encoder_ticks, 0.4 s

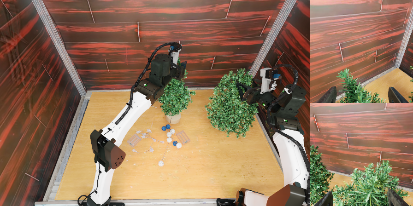R joints -14 70 65 1 -38 -1, 399 -330 386, 94 33 -6, 33 -94 -4, 72. L joints -36 119 132 -18 -8 0, 504 -51 432, 87 -49 -10, -49 -87 -3, 62. Camera -122 47 879, 65 1 -76, -1 -100 -3
1888,2845,2787,2060,1615,2042,72,1640,3400,3548,1843,1959,2052,62

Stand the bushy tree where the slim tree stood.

1891,2711,2732,2041,1766,2046,32,1628,3411,3563,1852,1958,2049,21
